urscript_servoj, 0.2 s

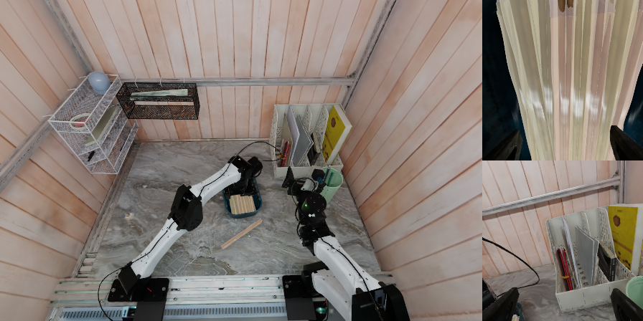R joints 11 52 17 38 16 12, 333 -286 259, 100 -8 4, -7 -97 -21, 91. L joints -46 154 147 -81 -6 -55, 368 -54 29, 9 5 -99, 16 -99 -4, 86. Camera -122 -53 885, 63 -1 -77, -2 -100 0
servoj([0.1910, 0.9090, 0.3001, 0.6634, 0.2760, 0.2033]) # right
rq_move(0) # right
servoj([-0.8043, 2.6885, 2.5647, -1.4180, -0.1041, -0.9624]) # left
rq_move(14) # left

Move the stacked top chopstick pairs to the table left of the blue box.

servoj([-0.8105, 2.6838, 2.5627, -1.4003, -0.1046, -0.9774]) # left
rq_move(11) # left
